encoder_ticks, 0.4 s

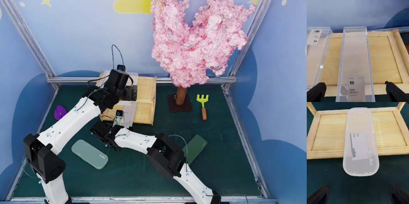R joints 59 135 110 -41 44 58, 373 94 67, 74 -11 -66, -15 -99 -1, 91. L joints -34 108 109 -43 -21 -18, 457 64 278, 78 -10 -61, -12 -99 0, 92. Camera -112 -62 890, 63 -1 -78, -1 -100 1
2722,3590,3303,1581,2546,2713,91,1658,3275,3290,1556,1808,1841,92

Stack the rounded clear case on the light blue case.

2682,3614,3299,1656,2522,2644,92,1658,3275,3290,1556,1808,1841,92
